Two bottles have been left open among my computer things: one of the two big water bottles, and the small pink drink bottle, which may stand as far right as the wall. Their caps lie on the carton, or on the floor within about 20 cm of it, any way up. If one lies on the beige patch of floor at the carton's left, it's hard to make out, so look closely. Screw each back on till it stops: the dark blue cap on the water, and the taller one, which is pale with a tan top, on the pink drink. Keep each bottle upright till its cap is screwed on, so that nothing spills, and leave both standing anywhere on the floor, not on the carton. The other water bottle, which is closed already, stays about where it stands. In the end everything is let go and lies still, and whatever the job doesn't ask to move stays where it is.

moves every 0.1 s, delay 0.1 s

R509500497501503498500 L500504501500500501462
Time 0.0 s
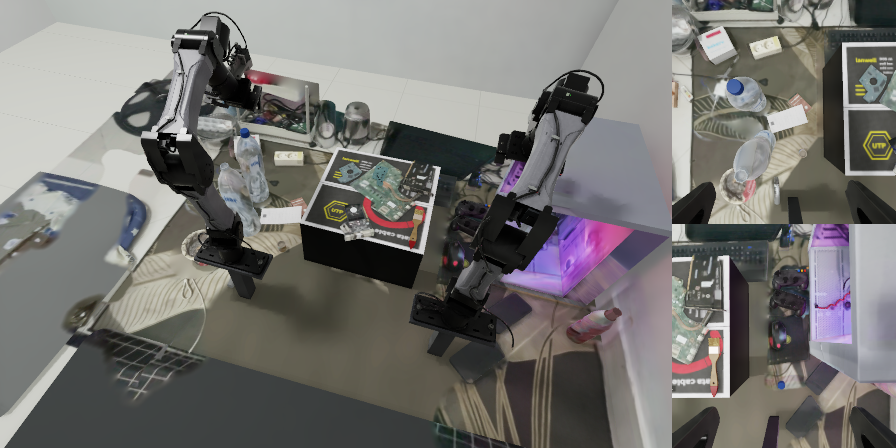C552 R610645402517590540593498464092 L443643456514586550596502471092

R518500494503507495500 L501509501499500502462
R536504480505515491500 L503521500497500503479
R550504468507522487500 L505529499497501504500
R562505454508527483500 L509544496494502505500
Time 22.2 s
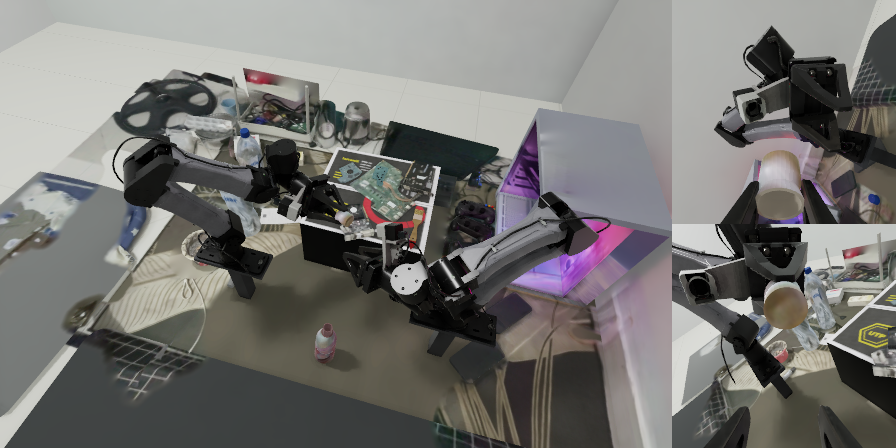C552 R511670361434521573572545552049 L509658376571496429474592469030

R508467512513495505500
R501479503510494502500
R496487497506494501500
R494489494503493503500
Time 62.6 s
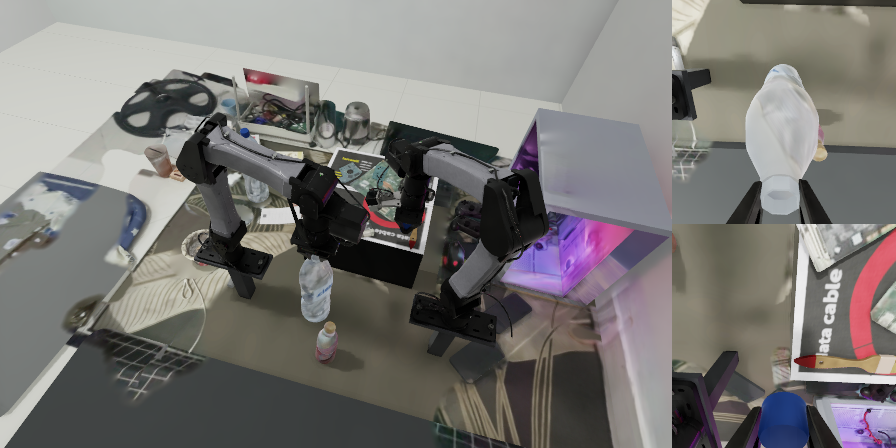C552 R552689397502600502527498596031 L492682361493599511596510473025

R493489499500487499500 L503508498500499498500
R497490500501492499500 L504512499
R500490500501496499500 L501515500
R500490500 L498519502
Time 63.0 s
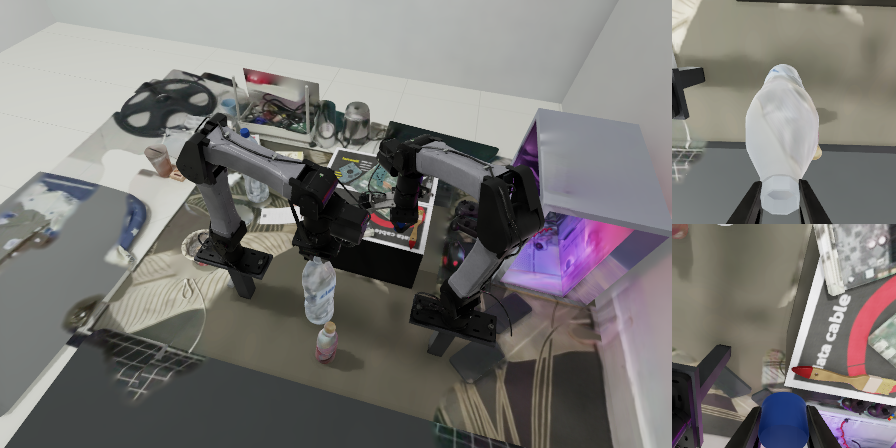C552 R549688398502600501513498599031 L494683360496599510596507473025

R501490500 L493518503502500502500
R500490500 L492515504502500503500
R501492501 L494510503502500502500
R502495500 L495509503
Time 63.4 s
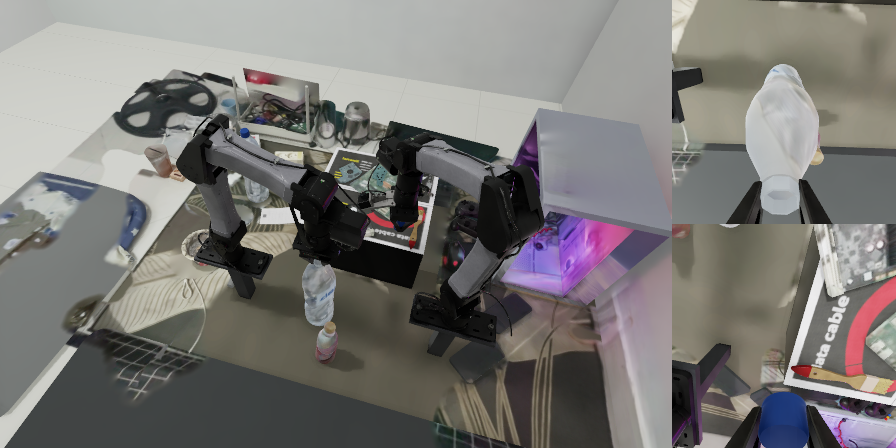C552 R548686398502600502512498599031 L493686360495599510596508473025

R502498500 L495508503
R501498500 L494508503
L494508503
L494508503
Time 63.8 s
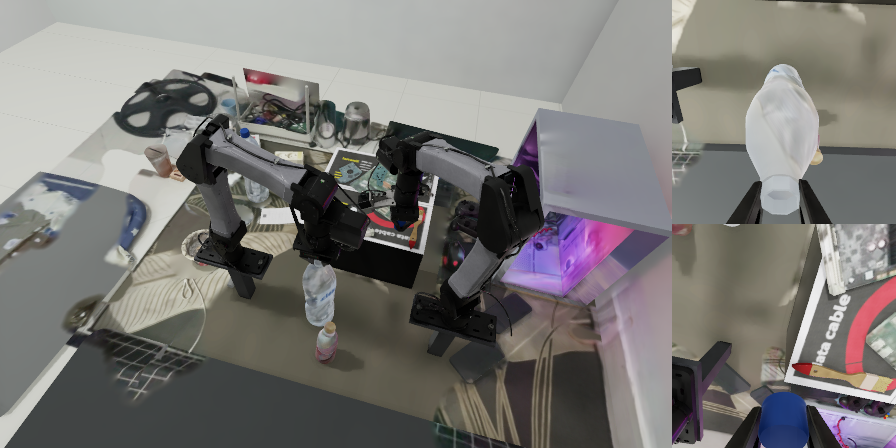C552 R549686397503600501511498599031 L494686360495599510596507473025

L495506503
L497503503
L499501502
hold
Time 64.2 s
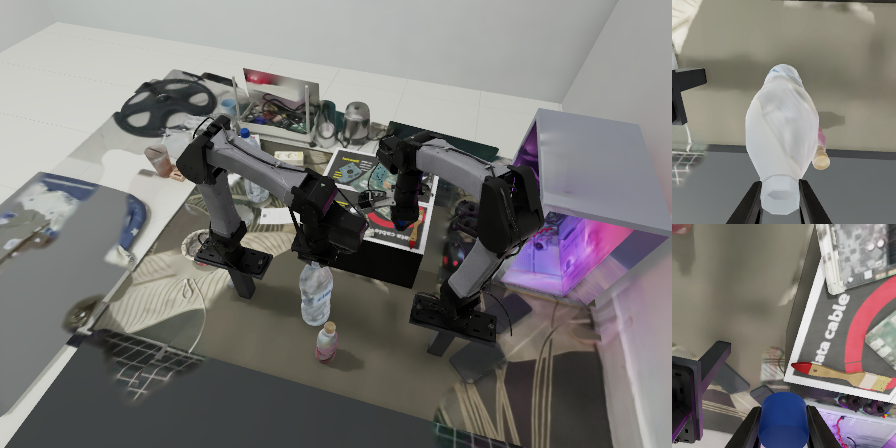C552 R549686397503600502511498599031 L492688361493599511596510473025

hold
hold
L500499502
L500499502
L500499502
L500499501
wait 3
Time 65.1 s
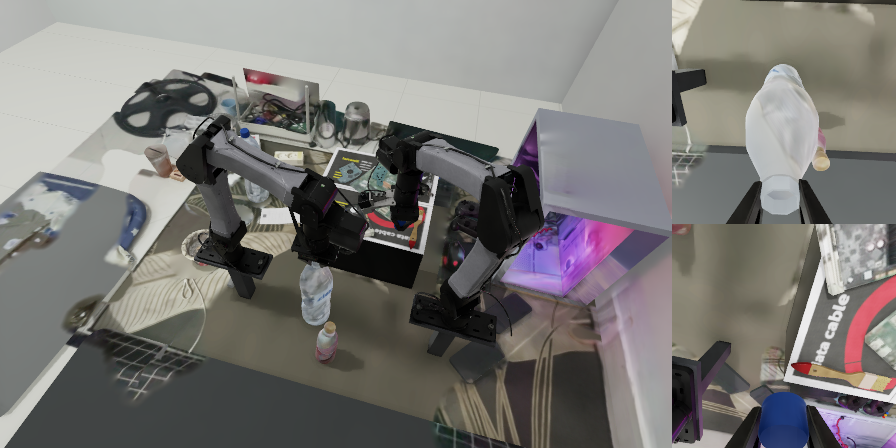C552 R549686397503600502511498599031 L492688361493599512596510473025

hold
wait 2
L500499500500500500531
L500499500500500500531
L500499500500500500519
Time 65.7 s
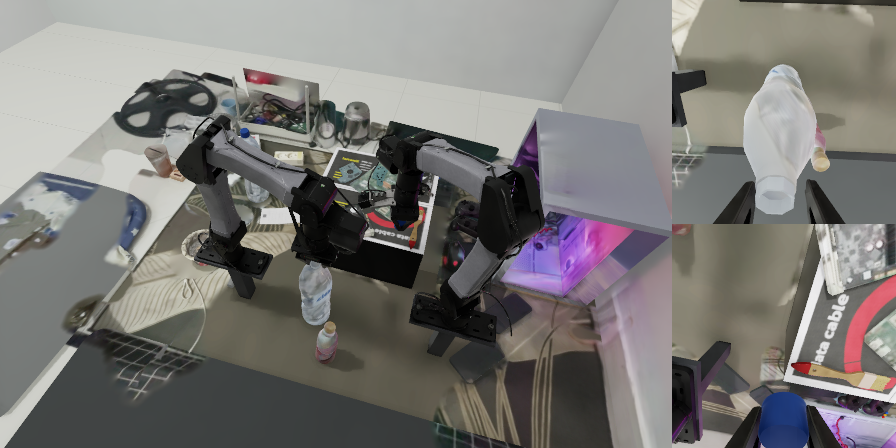C552 R549685397503600502511498599031 L492688361493599512596510473036

hold
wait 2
R497499498503496504500 L496496501500500502500
R494498495505492508500 L493492502501500504500
R493495483511480511500 L492482500499499504500
